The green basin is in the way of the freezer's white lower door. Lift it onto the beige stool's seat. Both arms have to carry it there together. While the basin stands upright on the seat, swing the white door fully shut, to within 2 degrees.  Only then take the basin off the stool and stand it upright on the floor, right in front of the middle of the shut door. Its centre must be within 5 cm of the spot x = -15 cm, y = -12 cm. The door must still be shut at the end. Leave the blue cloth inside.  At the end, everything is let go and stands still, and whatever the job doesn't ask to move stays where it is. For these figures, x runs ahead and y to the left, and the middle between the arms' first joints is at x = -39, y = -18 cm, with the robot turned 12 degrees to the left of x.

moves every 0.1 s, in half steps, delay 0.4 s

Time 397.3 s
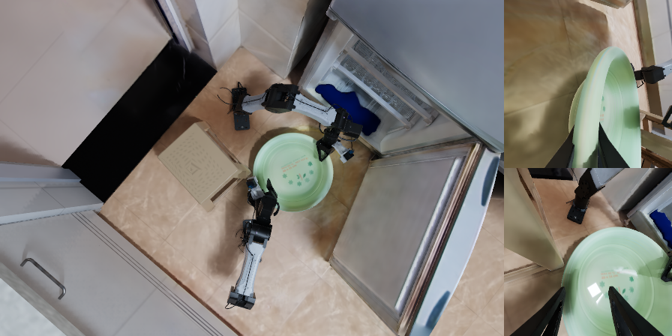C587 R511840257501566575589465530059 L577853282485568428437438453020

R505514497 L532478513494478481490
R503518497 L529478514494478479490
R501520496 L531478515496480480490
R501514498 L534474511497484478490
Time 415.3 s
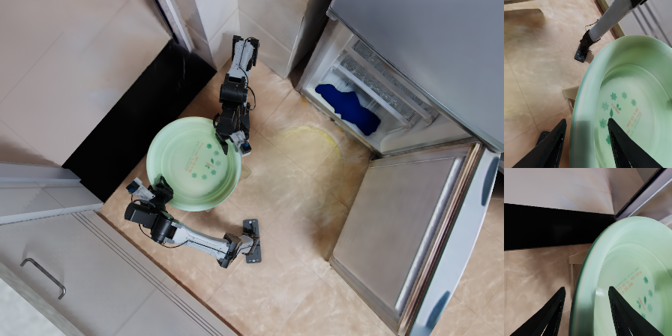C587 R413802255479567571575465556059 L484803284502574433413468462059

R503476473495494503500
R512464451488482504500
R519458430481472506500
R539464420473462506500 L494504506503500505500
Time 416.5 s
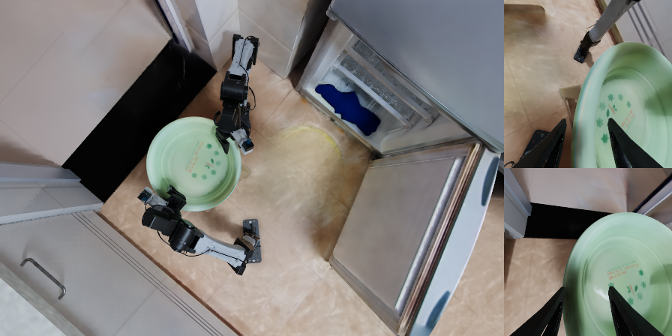C587 R426790246463573558567478571059 L484802285499573432418460458059

R583492471492484506500 L470516526511498529500
R581492472494486504500 L470516526513498530500
R577496471496488505500 L470518526513496530500
R577500471497490503500 L471518524513496530500
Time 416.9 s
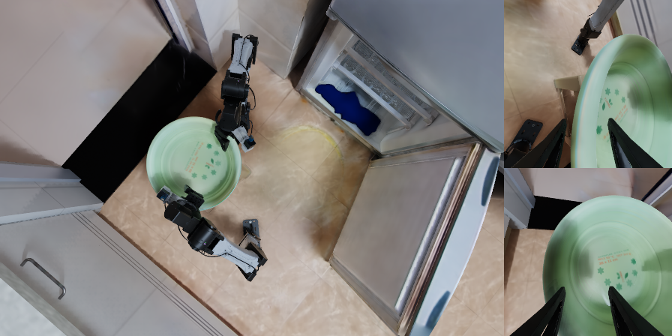C587 R441789246460576552564483575059 L481803288491575435426451454059

R575502470497492503500 L471520524513496530500
R575502470499494504500 L472518522513498525500
R571506469501496504500 L475516519511498523500
R570510466501498503500 L480512515509500516500
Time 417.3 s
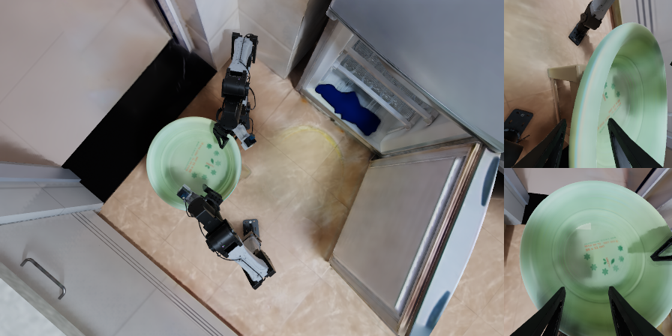C587 R456788247461576552566484573059 L478804291483576437434444450059

R566510467501500503500 L487510513507502511500
R566510467503502503500 L491508509506502506500
R563514468502504501500 L493508508505502504500
R560516465502506501500 L495508509
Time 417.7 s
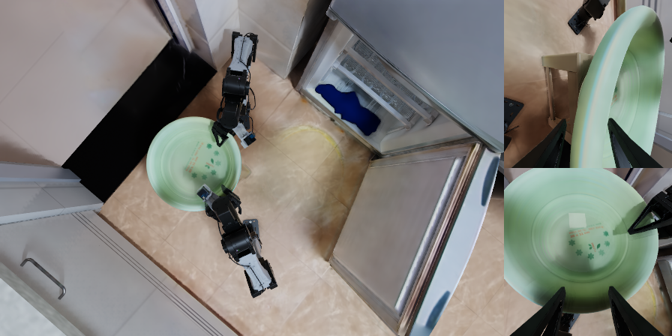C587 R470789247465575555571483568059 L475806293476576439442439446059

R556516464504506499500 L495508509
R557520462504508499500 L496508507
R554520463504510499500 L498506506
R552520465503512499500 L499504504
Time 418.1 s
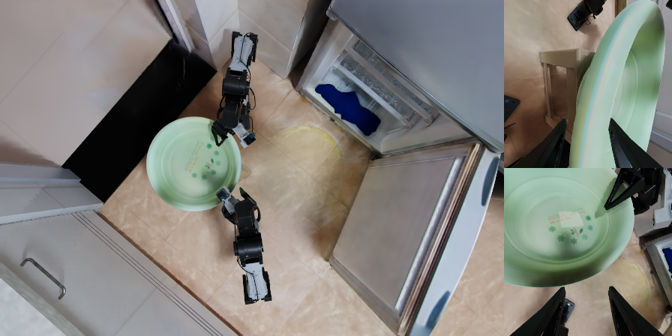C587 R485792246473575561579481559059 L474806293474575440445437445059

R547522465503512499500
R546524465503514499500
R544524464503514499500
R542522463503516497500
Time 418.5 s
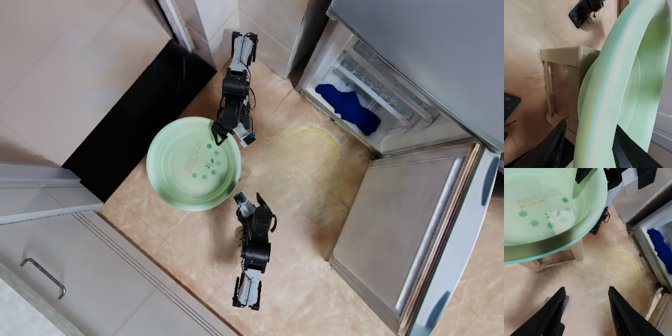C587 R500795242486575565586477545059 L474807294473576441445438444059

R540522467503516497500
R539522466503516499500
R540520467503518499500
R539518466505518497500
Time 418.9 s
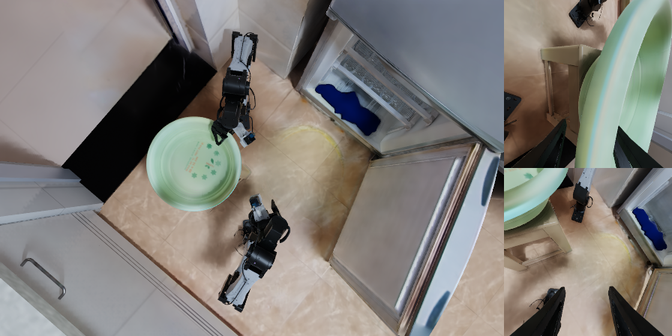C587 R514801236503575566593473526059 L474807294473576441445438444059

R538520468504518499500
R539518466504518499500
R539514466505518497500
R539514465507518498500
